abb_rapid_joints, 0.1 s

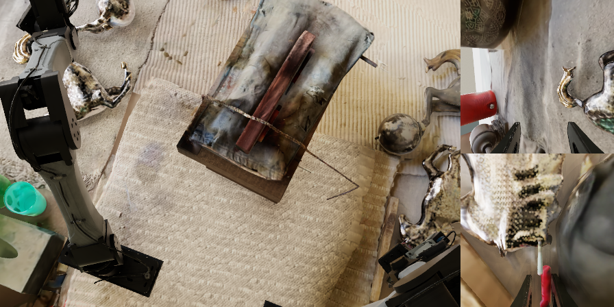R joints -39 118 31 16 -3 -9, 232 -396 16, 28 -15 -95, -49 -87 0, 22. L joints 32 127 87 -4 -28 51, 435 590 196, 28 74 -61, 2 -65 -76, 49. Camera 24 -43 1229, 25 9 -96, 35 -94 0
T_ROB_R: MoveAbsJ [-39.0,118.1,30.6,15.7,-3.1,-9.5], vmax, fine, tool0;
T_ROB_R: g_MoveTo 22.1;
T_ROB_L: MoveAbsJ [32.5,127.4,86.9,-3.6,-28.0,51.1], vmax, fine, tool0;
T_ROB_L: g_MoveTo 49.4;

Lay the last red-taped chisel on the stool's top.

T_ROB_R: MoveAbsJ [-39.1,117.9,31.0,15.8,-3.2,-9.5], vmax, fine, tool0;
T_ROB_R: g_MoveTo 20.9;
T_ROB_L: g_MoveTo 50.4;
